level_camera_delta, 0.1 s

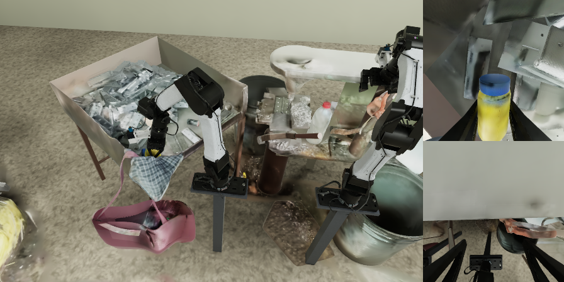R 572 606 828, 7 90 43, 99 -1 -14, 95. L -235 888 784, -26 95 -17, -9 15 98, 47. Camera 909, 0 72 69, 100 0 0

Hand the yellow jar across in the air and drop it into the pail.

R491501475502498501500 L503472502501501500454
